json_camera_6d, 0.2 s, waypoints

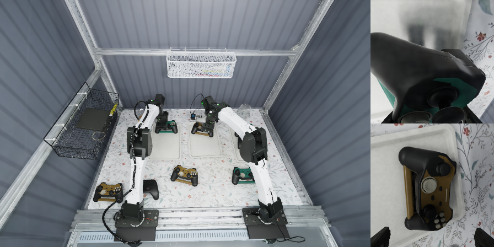R 136 8 978, -12 32 94, 21 -92 34, 90. L -132 7 1022, 18 43 88, 0 -90 44, 64. Camera 867, 0 -64 -77
{"right": {"position": [0.136, 0.008, 0.978], "rotation": [-0.971, -0.236, -0.040, 0.209, -0.917, 0.339], "gripper": 0.090}, "left": {"position": [-0.132, 0.007, 1.022], "rotation": [-0.984, 0.079, 0.162, 0.000, -0.897, 0.441], "gripper": 0.064}}

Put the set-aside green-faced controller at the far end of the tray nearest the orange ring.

{"right": {"position": [0.136, 0.008, 0.978], "rotation": [-0.971, -0.236, -0.040, 0.209, -0.917, 0.339], "gripper": 0.092}, "left": {"position": [-0.131, 0.002, 1.017], "rotation": [-0.982, 0.076, 0.170, 0.003, -0.905, 0.426], "gripper": 0.023}}
